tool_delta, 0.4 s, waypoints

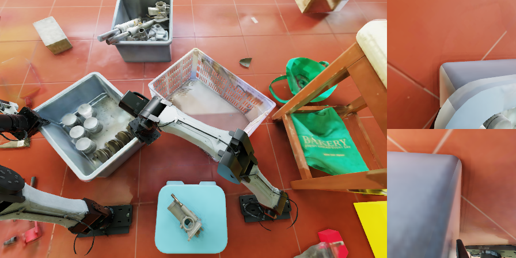R -187 612 203, -45 89 -9, 67 27 -69, 16. L -564 609 258, 2 92 39, 63 -31 71, 16. Camera 709, 4 93 37, 100 -4 0

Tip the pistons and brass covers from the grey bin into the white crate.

R485495471505499499484 L509515469497507503484
